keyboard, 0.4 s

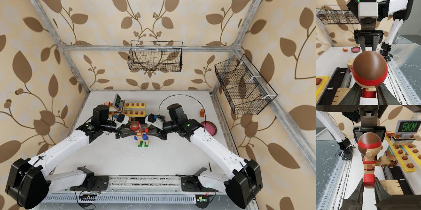R -49 608 315, -89 46 4, 5 2 100, 23. L -118 605 320, 97 22 -7, -7 0 -100, 31. Camera 867, 0 78 63, 100 0 0

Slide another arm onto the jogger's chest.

R> a7 f1 x23 L> x25
